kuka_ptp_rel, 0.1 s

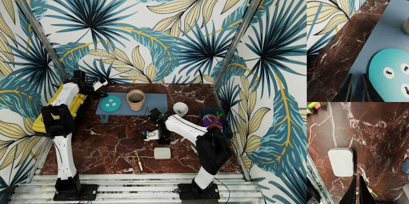R joints 36 96 68 -60 0 -53, 239 -129 73, 0 0 -100, 100 0 0, 8. L joints 5 134 123 -54 43 57, 547 239 133, 35 -66 -67, -88 -47 0, 21. Camera -115 -56 882, 62 -2 -78, -1 -100 2

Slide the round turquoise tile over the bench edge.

R: PTP_REL {A1 0.09, A2 -0.07, A3 0.12, A4 -0.20, A5 0.01, A6 0.00}
R: GRIP(7.5)
L: PTP_REL {A1 -0.13, A2 -0.58, A3 -1.34, A4 0.88, A5 -0.06, A6 -0.15}
L: GRIP(19.6)
